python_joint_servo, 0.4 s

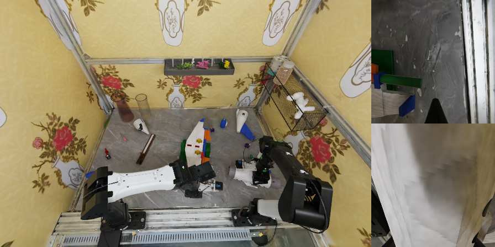R joints -13 77 48 -69 -1 -87, 167 -340 83, -12 5 -99, 95 -28 -13, 68. L joints -74 94 74 -52 -1 26, 104 -42 137, 11 -28 -95, -98 14 -16, 0. Camera -109 17 849, 64 -1 -77, -2 -100 0
right.servo_j([-0.230, 1.339, 0.835, -1.208, -0.012, -1.523])
right.gripper.move(0.068)
left.servo_j([-1.288, 1.646, 1.287, -0.914, -0.016, 0.447])
left.gripper.move(0.000)

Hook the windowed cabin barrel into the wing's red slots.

right.servo_j([-0.087, 1.477, 1.005, -1.238, -0.046, -1.205])
right.gripper.move(0.054)
